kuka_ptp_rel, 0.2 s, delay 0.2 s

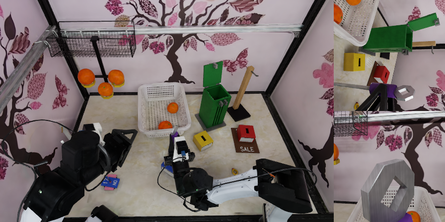R joints 76 102 47 80 65 -22, 242 47 281, 97 16 18, 16 -99 -1, 24. L joints -32 39 68 -54 0 -78, 180 187 368, 77 -49 -41, 23 -40 89, 59. Camera -139 77 873, 65 -1 -76, -2 -100 -1

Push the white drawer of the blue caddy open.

R: PTP_REL {A1 -0.13, A2 1.05, A3 -0.32, A4 1.24, A5 -0.12, A6 0.14}
R: GRIP(0.0)
L: GRIP(60.0)
